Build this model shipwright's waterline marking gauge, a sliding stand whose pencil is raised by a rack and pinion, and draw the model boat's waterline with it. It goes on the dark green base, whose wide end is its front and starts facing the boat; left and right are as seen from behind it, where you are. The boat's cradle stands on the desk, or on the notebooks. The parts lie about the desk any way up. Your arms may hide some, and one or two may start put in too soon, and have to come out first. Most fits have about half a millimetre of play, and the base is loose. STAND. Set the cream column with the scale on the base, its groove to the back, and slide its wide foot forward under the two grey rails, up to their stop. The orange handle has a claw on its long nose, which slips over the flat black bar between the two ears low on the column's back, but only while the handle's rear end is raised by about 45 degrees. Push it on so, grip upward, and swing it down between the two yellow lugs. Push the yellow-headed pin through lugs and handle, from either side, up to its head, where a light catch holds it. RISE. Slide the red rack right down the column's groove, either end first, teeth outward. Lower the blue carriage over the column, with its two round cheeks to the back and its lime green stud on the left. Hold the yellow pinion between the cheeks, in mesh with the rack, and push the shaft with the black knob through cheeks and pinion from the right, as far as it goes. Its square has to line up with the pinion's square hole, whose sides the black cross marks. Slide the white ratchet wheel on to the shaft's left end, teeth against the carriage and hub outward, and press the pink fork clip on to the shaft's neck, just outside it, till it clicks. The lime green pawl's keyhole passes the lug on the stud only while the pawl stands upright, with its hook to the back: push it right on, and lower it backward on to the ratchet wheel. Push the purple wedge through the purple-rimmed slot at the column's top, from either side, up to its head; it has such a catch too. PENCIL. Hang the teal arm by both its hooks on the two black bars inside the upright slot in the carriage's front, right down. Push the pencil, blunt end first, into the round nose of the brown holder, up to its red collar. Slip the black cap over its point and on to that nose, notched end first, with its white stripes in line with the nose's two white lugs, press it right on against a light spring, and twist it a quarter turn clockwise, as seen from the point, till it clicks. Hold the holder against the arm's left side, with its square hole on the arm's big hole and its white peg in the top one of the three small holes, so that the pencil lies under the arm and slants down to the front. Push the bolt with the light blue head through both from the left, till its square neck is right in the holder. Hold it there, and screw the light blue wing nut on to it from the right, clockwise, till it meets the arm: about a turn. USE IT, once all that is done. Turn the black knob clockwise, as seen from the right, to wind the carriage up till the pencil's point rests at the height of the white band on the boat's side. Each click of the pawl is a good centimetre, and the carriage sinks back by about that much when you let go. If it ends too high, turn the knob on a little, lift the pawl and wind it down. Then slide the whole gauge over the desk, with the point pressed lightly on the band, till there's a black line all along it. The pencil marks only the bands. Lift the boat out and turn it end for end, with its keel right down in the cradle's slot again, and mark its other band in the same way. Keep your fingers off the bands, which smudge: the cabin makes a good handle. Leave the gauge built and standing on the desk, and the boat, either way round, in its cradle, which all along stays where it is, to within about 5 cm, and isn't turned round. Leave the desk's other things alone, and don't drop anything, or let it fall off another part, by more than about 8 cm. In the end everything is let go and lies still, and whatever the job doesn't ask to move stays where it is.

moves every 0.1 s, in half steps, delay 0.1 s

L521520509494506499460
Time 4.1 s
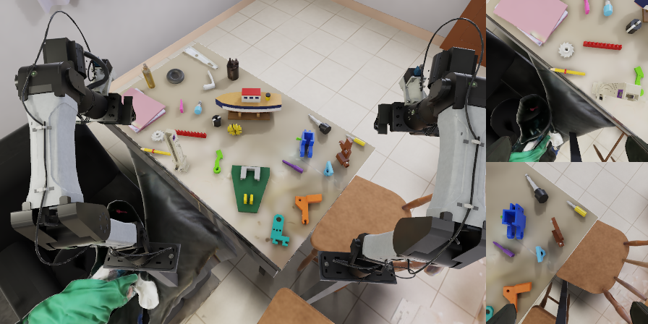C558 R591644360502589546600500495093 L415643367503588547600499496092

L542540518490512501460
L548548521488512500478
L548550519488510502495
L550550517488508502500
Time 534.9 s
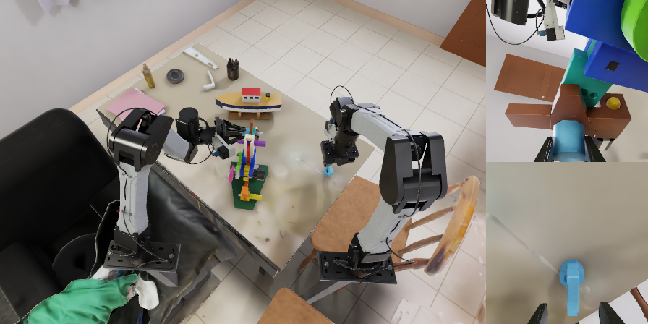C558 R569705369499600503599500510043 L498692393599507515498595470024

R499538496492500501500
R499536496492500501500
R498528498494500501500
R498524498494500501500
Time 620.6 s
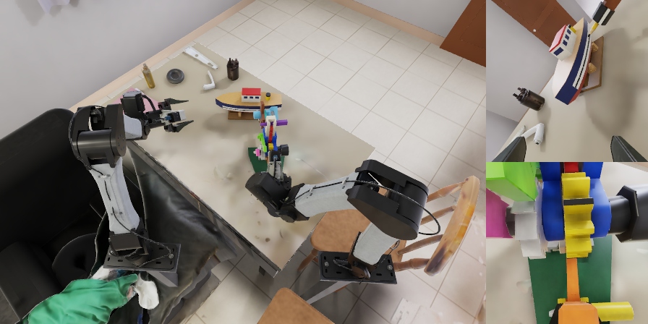C558 R519704362498553585600500503018 L449693418587519546519573434069

R537496507506510499490
R537496507506510499490
R531494508504510499490
R527494508504512499490
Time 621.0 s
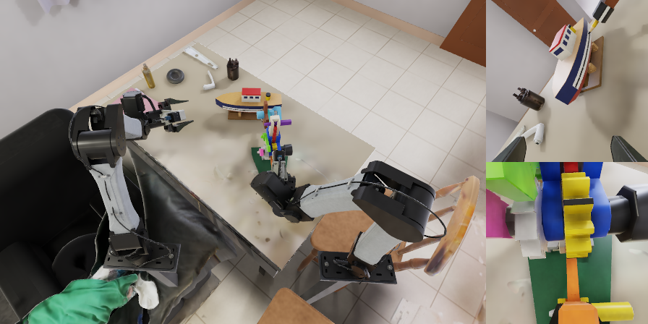C558 R522704362497553585600500503018 L449693418587519546519573434069

R521494507506512499490
R521494507506512501490
R521494507506512501490
R521494507506512499490
R521494507506512499490
R521494507506512499490
R521494507506512501490
R521494507506512501490
R521494507506512499490
R521494507506512499490
R521494507506512501490
R516498504504506501490
R508500499502502500490
R514498500
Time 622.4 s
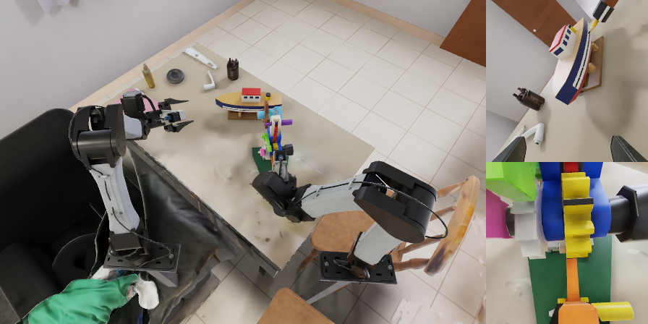C558 R522704362497553585600500503018 L449693418587519546519573434069

R520498503502506498490
R524498503502508498490
R526496504504508501490
R529496506504510501490
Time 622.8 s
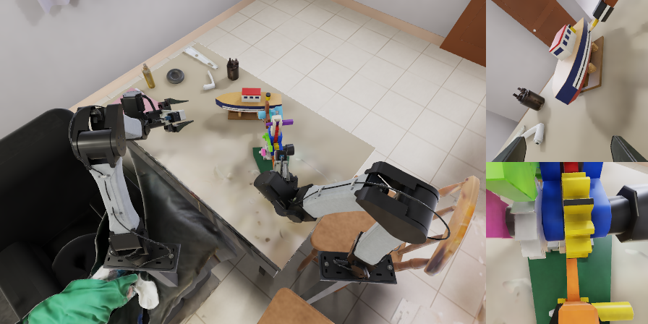C558 R523704362497553585600500504018 L449693418587519546519573434069

R531496506506510499490
R531496506506512499490
R533494507506512499490
R533494509506512499490
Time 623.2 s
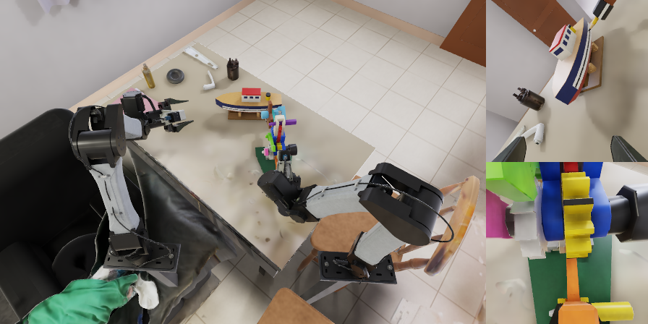C558 R526704363498553585600500503018 L449693418587519546519573434069

R533494507506510499490
R533494507506510499490
R533494507506508499490
R531494506506508499490
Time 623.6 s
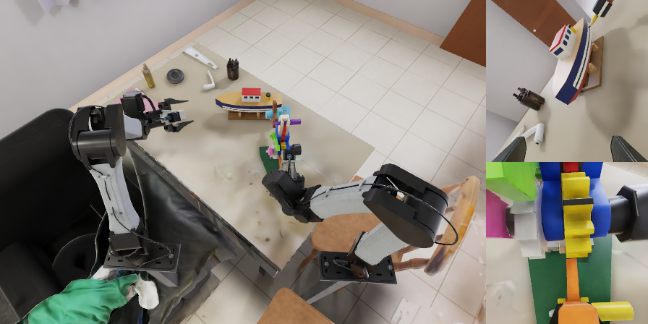C558 R529704363499553585600500501018 L449693418587519546519573434069

R529494508504506499490
R527494508504506499490
R523494505504504499490
R520494505
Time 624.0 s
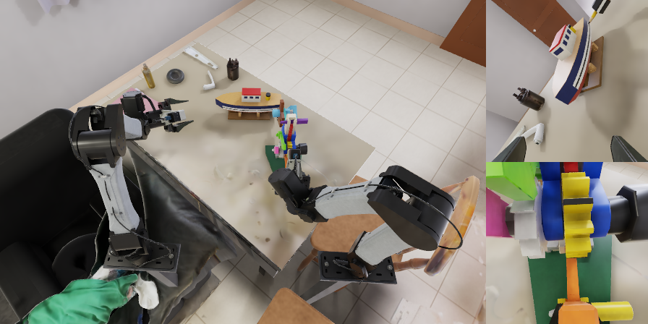C558 R534704364502552585600500498018 L449693418587519546519573434069

R514494502
R504494499502494498490
R493494495502490500490
R487494494502486502490
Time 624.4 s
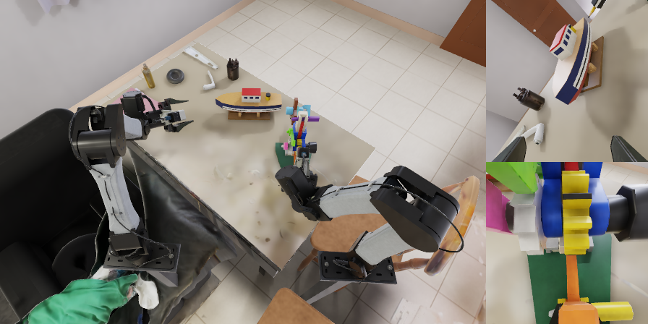C558 R541704366508551586600499491018 L449693418587519546519573434069

R487494494502484502490
R485494492500484502490
R482494487500484500490
R473496476500484500490
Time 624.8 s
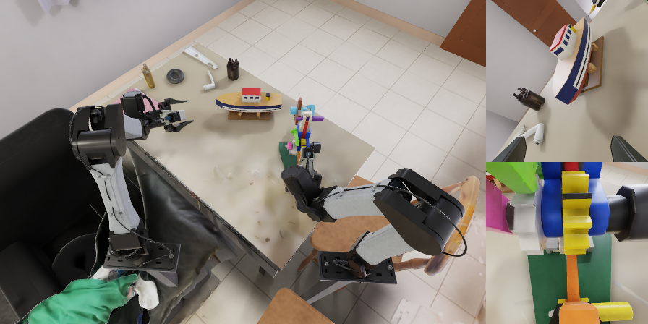C558 R544704366508551586600499491018 L449693418587519546519573434069

R468496467502484500490
R466498467502484500490
R468496467502486502490
R468496469499486504490
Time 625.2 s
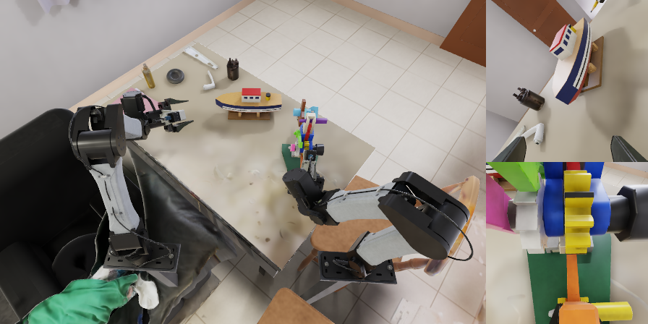C558 R545704364510550586599498489018 L449693418587519546519573434069

R470496470499486504490
R470498472501484504490
R470498472501484504490
R467498473502484502490
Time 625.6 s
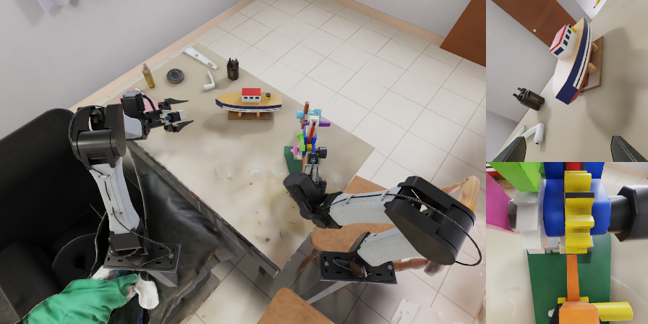C558 R547704361511550586599498488018 L449693418587519546519573434069

R465498477500484502490
R464498481500484502490
R462498485500482502490
R462498485500482502490
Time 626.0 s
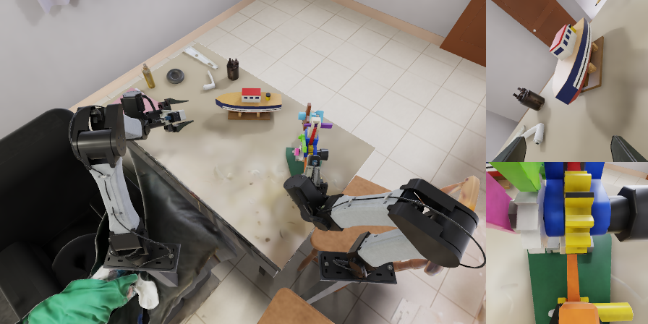C558 R548704360512549586599498487018 L449693418587519546519573434069

R462498485500482502490
R462498485500482502490
R463498489497484504490
R465498493497484504490
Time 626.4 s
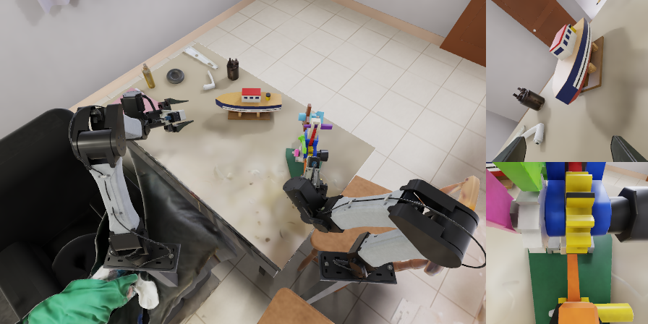C558 R547704359511548587599497488018 L449693418587519546519573434069

R468498496497486504490
R474498498497488504490
R478498501497490504490
R482498501497492504490
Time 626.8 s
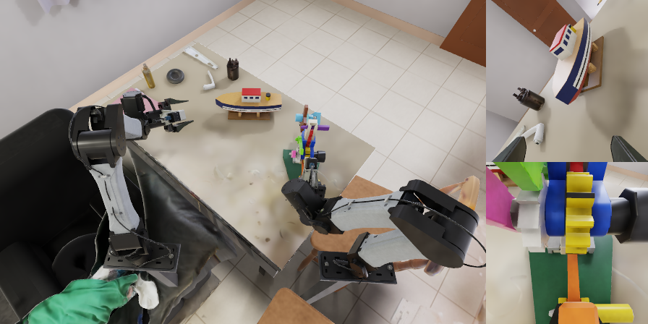C558 R545704358509549587600497491018 L449693418587519546519573434069

R484498502497494504490
R486498502497496504490
R488498502497496504490
R488498502
